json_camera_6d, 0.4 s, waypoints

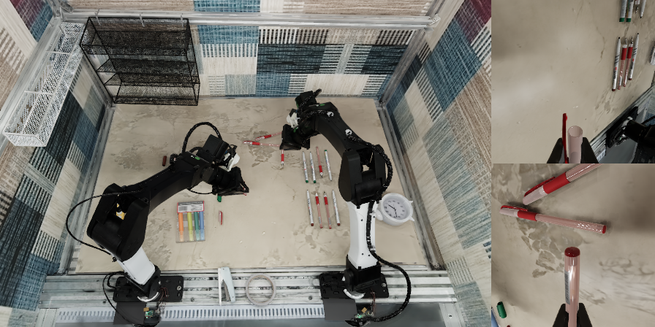R 136 -60 1086, -44 37 82, 89 26 36, 8. L -7 84 959, 66 39 65, 75 -30 -58, 12. Camera 980, 1 -51 -86
{"right": {"position": [0.136, -0.060, 1.086], "rotation": [0.076, -0.891, 0.447, 0.895, 0.258, 0.364], "gripper": 0.008}, "left": {"position": [-0.007, 0.084, 0.959], "rotation": [0.030, -0.870, 0.492, 0.755, -0.303, -0.582], "gripper": 0.012}}

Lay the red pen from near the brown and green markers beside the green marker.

{"right": {"position": [0.275, -0.046, 1.079], "rotation": [-0.002, -0.865, 0.501, 0.989, 0.072, 0.127], "gripper": 0.000}, "left": {"position": [-0.076, 0.051, 1.021], "rotation": [-0.007, -0.844, 0.536, 0.980, -0.112, -0.164], "gripper": 0.000}}
